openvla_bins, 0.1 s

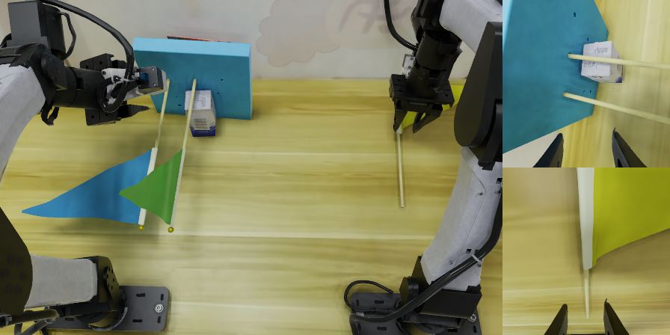R 292 -80 779, -2 66 75, 99 11 -7, 30. L -190 -124 700, 50 -7 86, 11 99 1, 42. Camera 720, -2 -44 -90

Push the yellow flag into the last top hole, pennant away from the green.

128 130 132 128 128 128 81 128 128 128 128 128 128 118
